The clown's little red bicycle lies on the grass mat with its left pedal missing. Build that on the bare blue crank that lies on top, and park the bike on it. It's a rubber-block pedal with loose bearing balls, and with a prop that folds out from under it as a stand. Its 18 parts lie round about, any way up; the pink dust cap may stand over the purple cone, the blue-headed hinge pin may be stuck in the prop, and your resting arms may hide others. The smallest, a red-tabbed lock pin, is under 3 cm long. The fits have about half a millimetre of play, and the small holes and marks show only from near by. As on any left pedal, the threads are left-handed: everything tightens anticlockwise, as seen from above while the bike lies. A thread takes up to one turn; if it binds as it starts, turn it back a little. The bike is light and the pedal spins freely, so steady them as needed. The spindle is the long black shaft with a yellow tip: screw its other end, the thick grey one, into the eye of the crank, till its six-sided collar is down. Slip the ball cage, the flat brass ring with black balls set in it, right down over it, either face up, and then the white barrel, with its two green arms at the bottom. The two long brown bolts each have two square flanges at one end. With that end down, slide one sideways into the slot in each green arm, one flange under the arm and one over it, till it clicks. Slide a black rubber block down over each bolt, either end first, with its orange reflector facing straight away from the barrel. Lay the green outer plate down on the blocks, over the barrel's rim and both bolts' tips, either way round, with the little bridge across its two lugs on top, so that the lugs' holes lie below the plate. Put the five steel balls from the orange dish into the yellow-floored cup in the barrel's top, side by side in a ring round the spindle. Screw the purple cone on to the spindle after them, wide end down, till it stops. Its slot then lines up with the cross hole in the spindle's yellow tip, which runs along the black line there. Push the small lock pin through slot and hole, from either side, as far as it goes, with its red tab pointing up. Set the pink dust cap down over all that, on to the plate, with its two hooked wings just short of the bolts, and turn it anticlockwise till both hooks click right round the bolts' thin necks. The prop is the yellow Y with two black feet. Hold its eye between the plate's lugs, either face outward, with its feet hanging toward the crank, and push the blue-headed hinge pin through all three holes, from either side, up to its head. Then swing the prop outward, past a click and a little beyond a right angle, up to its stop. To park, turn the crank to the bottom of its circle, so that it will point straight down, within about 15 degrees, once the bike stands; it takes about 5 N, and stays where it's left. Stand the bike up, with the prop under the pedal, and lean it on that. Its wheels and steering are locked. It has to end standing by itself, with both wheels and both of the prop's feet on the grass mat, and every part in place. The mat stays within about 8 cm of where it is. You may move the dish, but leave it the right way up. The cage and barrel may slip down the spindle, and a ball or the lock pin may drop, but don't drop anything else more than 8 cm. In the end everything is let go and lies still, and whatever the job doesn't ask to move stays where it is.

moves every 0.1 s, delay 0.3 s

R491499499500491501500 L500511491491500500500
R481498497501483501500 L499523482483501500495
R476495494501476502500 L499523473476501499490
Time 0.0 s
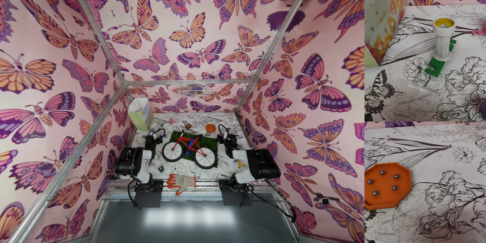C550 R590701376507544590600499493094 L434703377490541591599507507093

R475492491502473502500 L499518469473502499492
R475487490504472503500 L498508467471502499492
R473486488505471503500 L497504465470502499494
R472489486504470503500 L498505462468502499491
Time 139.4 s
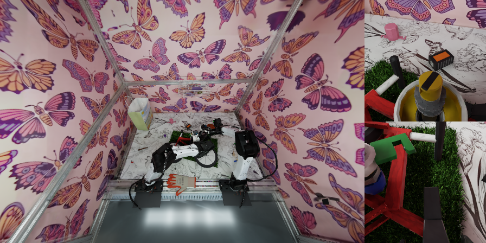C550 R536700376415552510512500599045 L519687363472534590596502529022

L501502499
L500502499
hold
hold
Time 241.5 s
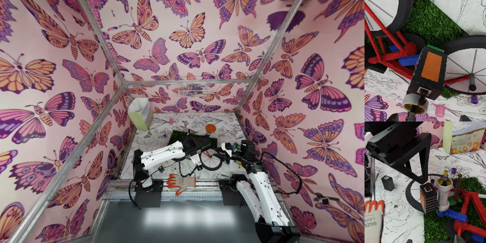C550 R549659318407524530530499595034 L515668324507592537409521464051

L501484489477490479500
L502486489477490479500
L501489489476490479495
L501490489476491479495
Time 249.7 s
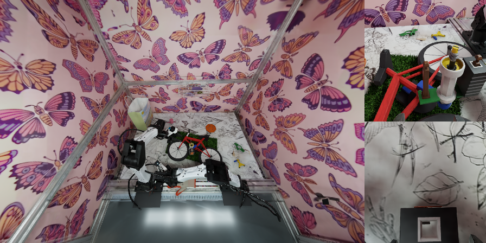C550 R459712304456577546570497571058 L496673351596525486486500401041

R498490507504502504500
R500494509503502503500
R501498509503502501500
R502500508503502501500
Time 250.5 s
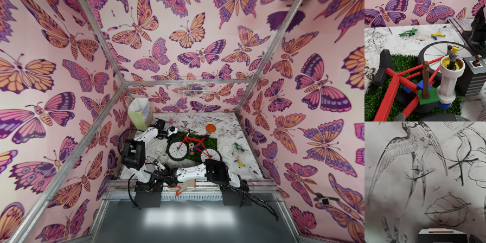C550 R454708306449571549570501572058 L496673351596525486486500401041

R504502504502502499500
R504502503
R504502503
R503503501
R502502500
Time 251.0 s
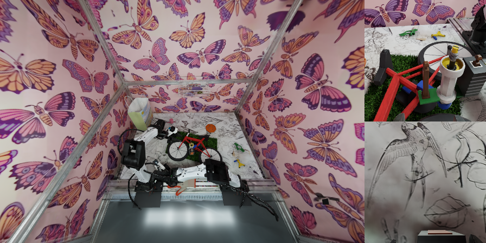C550 R454708306449570550570500571058 L496673351596525486486500401041

hold
hold
hold
R500501500500500500460
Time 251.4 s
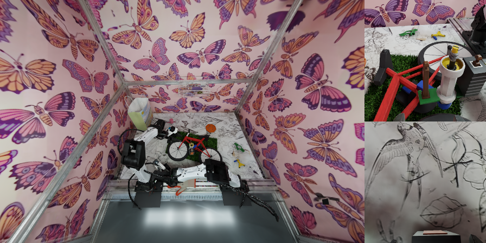C550 R455708307450570551571499571058 L496673351596525486486500401041

R500501500500500500460
R500501500500500500460
R500501500500500500465
R500501499500500500465
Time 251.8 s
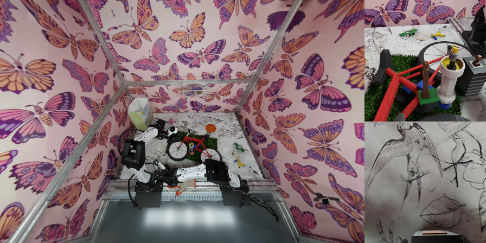C550 R455708307450570551571499571038 L496673351596525486486500401041

R500501499500500500465
R500501499
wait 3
R505495502
R509490504500499499490
R518478508500500497490
R527467512499501496490
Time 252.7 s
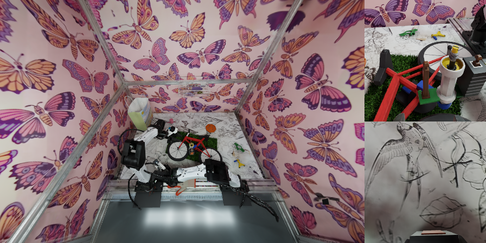C550 R455708307450570551571499571036 L496673351596525486486500401041

R534450516499502494490
R534434518499503496490
R531420517499504499490
R528413516499504501490
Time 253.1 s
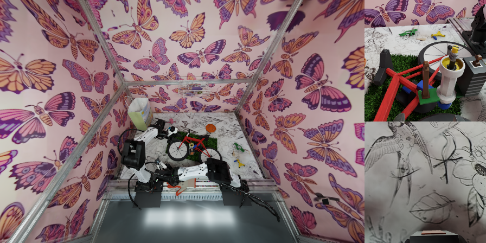C550 R458708308452571552571497570036 L496673351596525486486500401041

R519431511499503503490
R525434510499503502490
R532436510499504501490
R541428512499506501490
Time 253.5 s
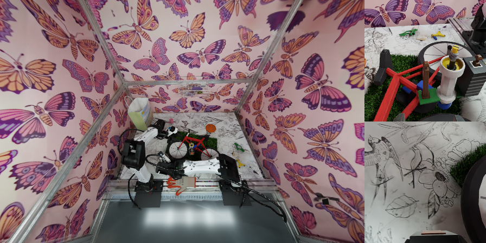C550 R467690315459573554575494566036 L496673351596525486486500401041

R532435510499505504490
R536431510499506505490
R543435512499508503490
R552433516499511502490
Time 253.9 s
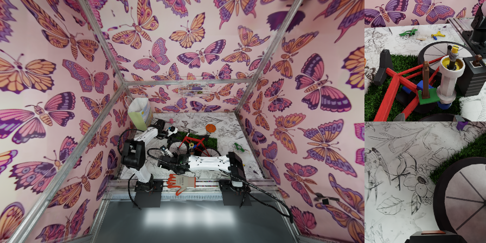C550 R474677318462574555577492563036 L496673351596525486486500401041

R543444513500509502490
R548444516500512502490
R552446518500514502490
R559445525500519503490
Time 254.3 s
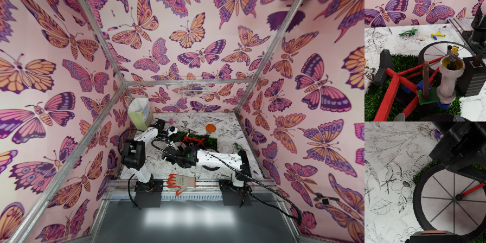C550 R484662322466574557582494557036 L496673351596525486486500401041

R564442530502523504490
R551454519502517504490
R541466522503518507490
R533477527504519510490
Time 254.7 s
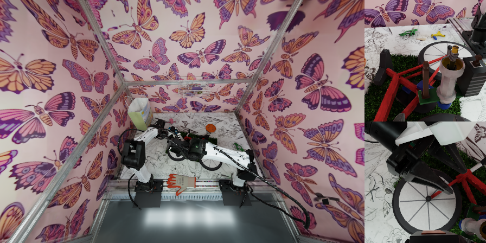C550 R495651330474575561589494545036 L496673351596525486486500401041

R525480523503516510490
R523491525504515508490
R520501524503514507490
R517501519503511506490
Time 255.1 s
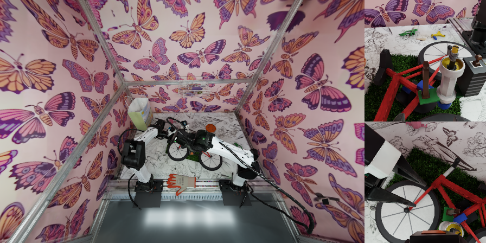C550 R504644338483573566596497527036 L496673351596525486486500401041

R517501519503511505490
R515499515504510505490
R514500512503509504490
R513501510503507504490
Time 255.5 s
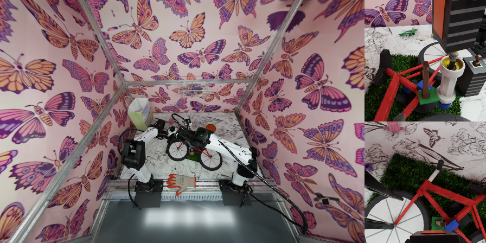C550 R509650345492573568599497515036 L496673351596525486486500401041

R510499508503506505490
R509499506503504504490
R508493505504504505490
R507490504504503505490
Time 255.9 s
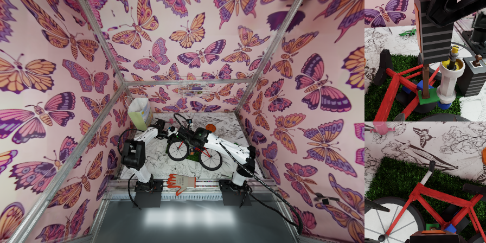C550 R512656349498573568600496508036 L496673351596525486486500401041

R507488502504503505490
R508488501504502505490
R509490500503502504490
R509493498502501504490
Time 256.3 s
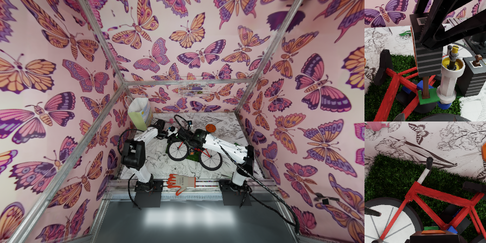C550 R512661350500573568600495506036 L496673351596525486486500401041

R508494498501501503490
R508494498
R508493498
R508493497
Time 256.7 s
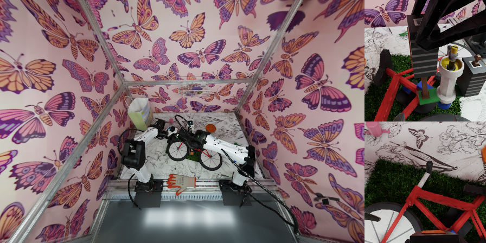C550 R512661351499571570600497505036 L496673351596525486486500401041

R508494497
R508494497
R507494498
R505494498
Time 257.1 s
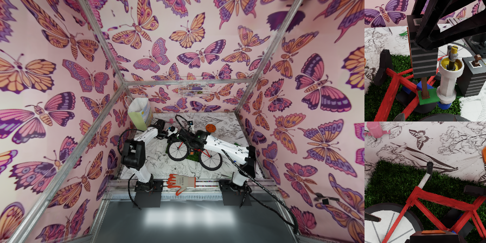C550 R513661351498571571600498504036 L496673351596525486486500401041

R503494498
R501495498
R500495499
R499496500
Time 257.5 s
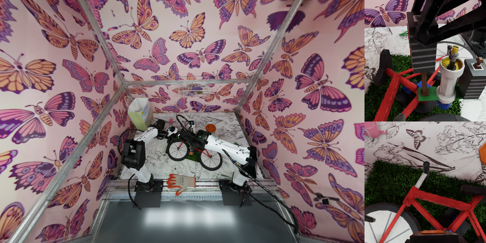C550 R514661351499571571600498503036 L496673351596525486486500401041

R498497500
R498498500
R498498500
R498498500
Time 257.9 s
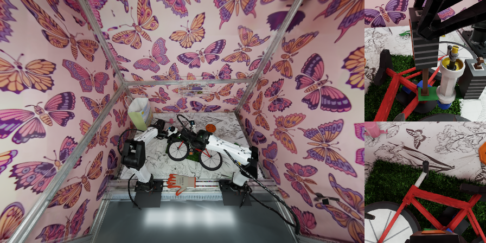C550 R515660350499571570600498504036 L496673351596525486486500401041

R498498500
R498498500
R498498500
R499499500
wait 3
R502501499500503500490
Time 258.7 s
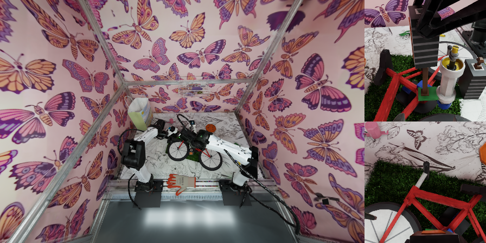C550 R515659350498571570600499504036 L496673351596525486486500401041

R504502498499506499490
R504501499499508499490
R502503499499509498490
R501508500499508496490
R501511500499507495490
R502511501500505495490
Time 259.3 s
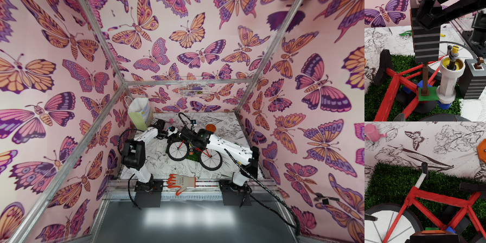C550 R515657350499571570600502499036 L496673351596525486486500401041

R503508502501504495490
R502506502501502495490
R501506502501501495490
R500506502501501496490
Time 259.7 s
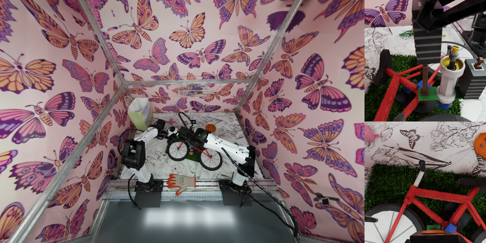C550 R515658349503573569600503493036 L496673351596525486486500401041

R500504501
R501502501
hold
hold
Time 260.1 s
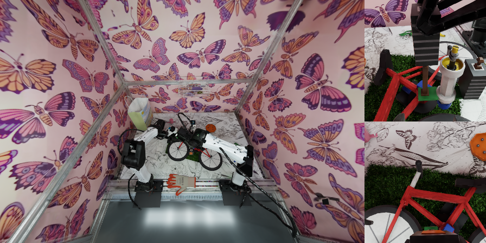C550 R515659350506572569600499492036 L496673351596525486486500401041

hold
hold
R499503501
R499505501500500501490
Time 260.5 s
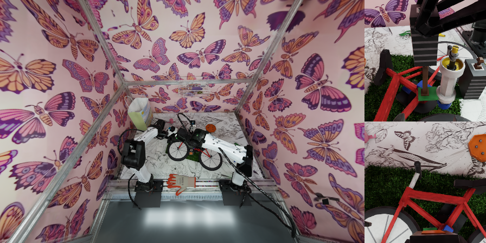C550 R515659350507571570600499491036 L496673351596525486486500401041

R499509501
R500512501
R500510501
R500507501
R500505501
R501505501
R501501500
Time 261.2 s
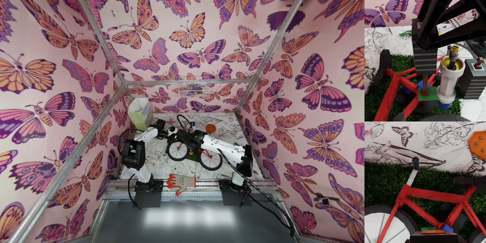C550 R516663350508572569600497491036 L496673351596525486486500401041

R501497500501500503490
R501494500501500503490
R501493500501500503490
R501493500501500503490
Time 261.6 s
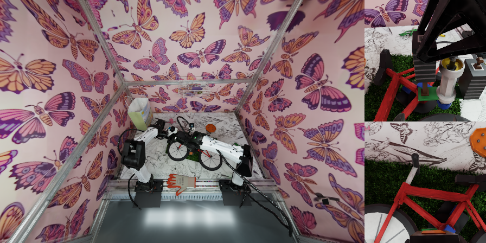C550 R515667350509572569600496491036 L496673351596525486486500401041

R501493499501500503490
R501493499501500503490
R501494499
R501497500
hold
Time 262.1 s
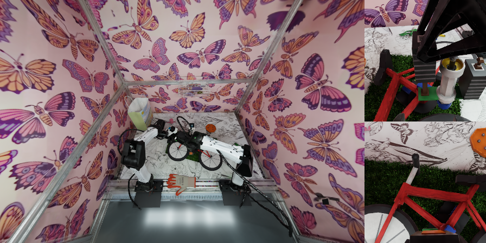C550 R515667350509572569600496491036 L496673351596525486486500401041

R500503500
R500503500
R500502500
hold
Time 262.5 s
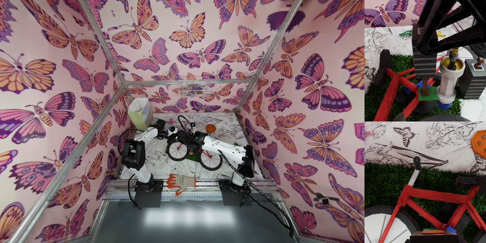C550 R516665350507571570600499491036 L496673351596525486486500401041

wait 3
R497504501500500501490
R495506502501500502490
R496514502
R497518501500500501490
R498514501
R498510501
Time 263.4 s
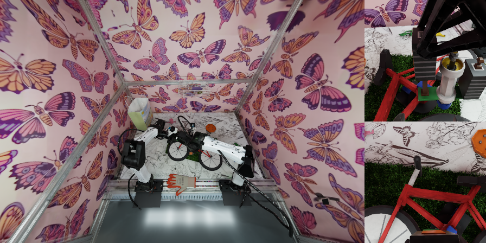C550 R515666350507571570600499491036 L496673351596525486486500401041

R498509501
R499510500
R499506501500500501490
R499505501
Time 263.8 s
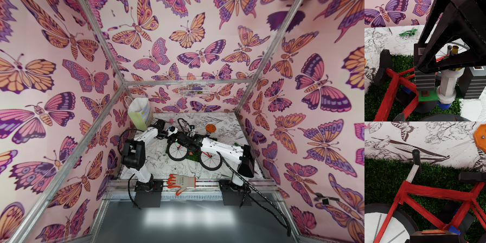C550 R515671350507571570600499491036 L496673351596525486486500401041

R500505500
R501507500
R500506500
hold
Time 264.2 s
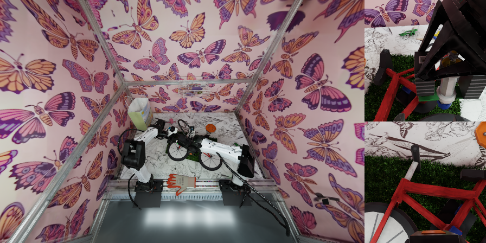C550 R515675350507572570600498491036 L496673351596525486486500401041

hold
R499498500
hold
hold
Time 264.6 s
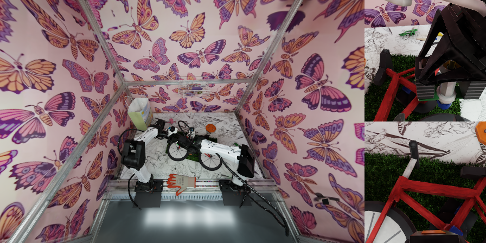C550 R516678350508572569600498491036 L496673351596525486486500401041

hold
hold
hold
hold
hold
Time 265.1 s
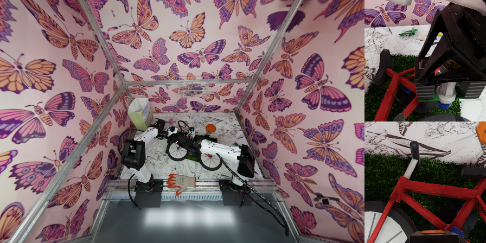C550 R516677350507571570600499491036 L496673351596525486486500401041

R500501500499499500517
R500501500500500499517
R500500500500500499515
hold
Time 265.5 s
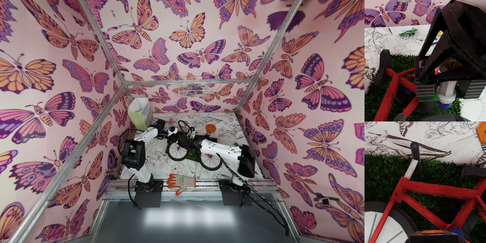C550 R516677350507571570600499491036 L496673351596525486486500401041

hold
hold
hold
hold
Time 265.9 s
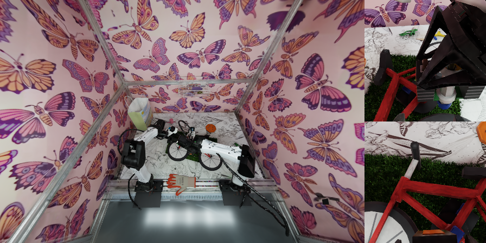C550 R516677350507572569600499491051 L496673351596525486486500401041

hold
hold
hold
hold
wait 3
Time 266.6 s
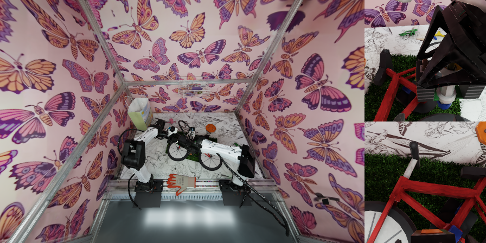C550 R516677350507572569600499491051 L496673351596525486486500401041

R500502501
R504499496499501498500
R507496490499502497500
R508486485498501496500
R507478481498500495500
R510472491498501498500
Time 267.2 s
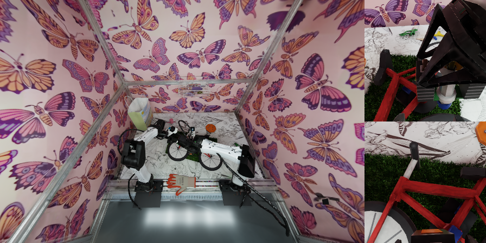C550 R516676349508572569600498491051 L496673351596525486486500401041

R515471502498503500500
R527482515497507501500
R535490523497510503500
R535497522497509503500
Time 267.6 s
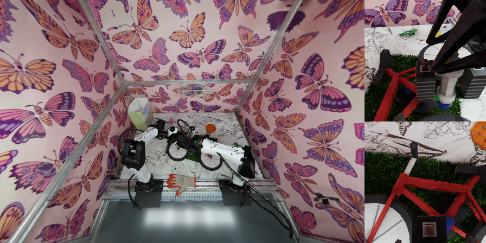C550 R516669346508573568600496492051 L496673351596525486486500401041

R536502518496508504500
R536507514495507503500
R538511515495507503500
R524508509496504503500
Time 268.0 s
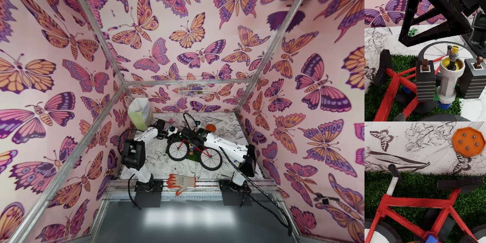C550 R525666354515573567598497481051 L496673351596525486486500401041

R524508507496504504500
R526509507497505505500
R535512509496507505500
R527508507497505504500
